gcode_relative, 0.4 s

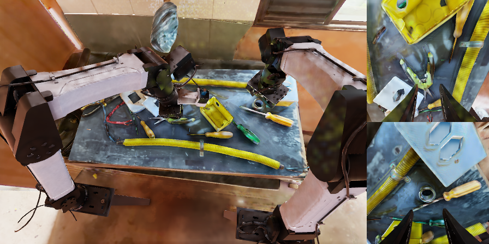R 387 -253 72, 11 -9 -99, -65 -76 0, 57. L 307 23 72, 4 -16 -99, -99 -15 -1, 43. Camera 30 -72 638, 39 11 -91, 14 -99 -6

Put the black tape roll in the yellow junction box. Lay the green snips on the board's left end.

T1 G91 G1 X-0.2 Y-0.3 Z-0.1 A-0.1 B-0.2 C-0.1 S56.6
T2 G91 G1 X1.1 Y-1.1 Z0.2 A0.0 B0.0 C0.0 S42.2
